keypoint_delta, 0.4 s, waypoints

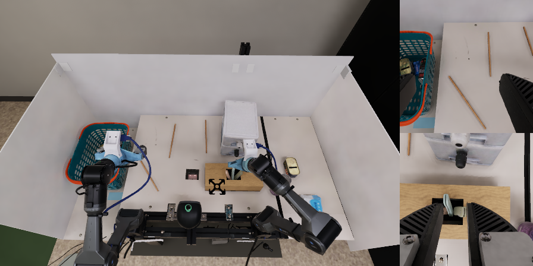R 195 836 407, -3 88 48, 100 2 3, 26. L -285 712 413, 3 66 75, 100 0 -4, 93. Camera 1178, 0 83 56, 100 0 0

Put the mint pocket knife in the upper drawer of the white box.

R469532517515511481506508479
